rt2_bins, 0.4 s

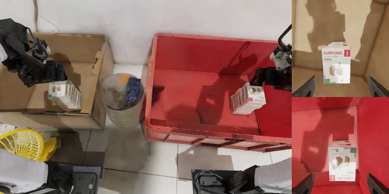R 354 -435 212, 26 -4 -97, -14 -99 0, 85. L 349 362 225, 25 3 -97, 17 -99 1, 85. Camera 46 6 730, 43 1 -90, 3 -100 0

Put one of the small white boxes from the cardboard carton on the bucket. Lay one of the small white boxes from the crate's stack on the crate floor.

0 128 128 119 128 128 128 22 128 128 119 128 128 128 21
